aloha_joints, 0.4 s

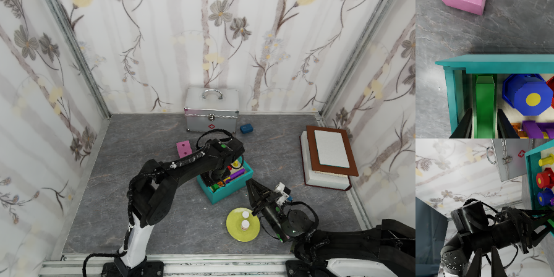R joints 60 65 6 68 30 106, 227 -87 208, 87 48 9, -8 33 -94, 13. L joints -46 118 95 -64 -11 -77, 308 39 83, 19 12 -97, 50 -87 0, 29. Camera -127 59 881, 63 -1 -78, -1 -100 0
[-0.811, 2.064, 1.665, -1.114, -0.200, -1.344, 0.30, 1.044, 1.140, 0.101, 1.182, 0.526, 1.842, 0.13]

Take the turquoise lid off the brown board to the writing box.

[-0.834, 2.035, 1.816, -1.291, -0.205, -1.363, 0.30, 0.860, 1.194, 0.315, 0.834, 0.499, 1.546, 0.00]
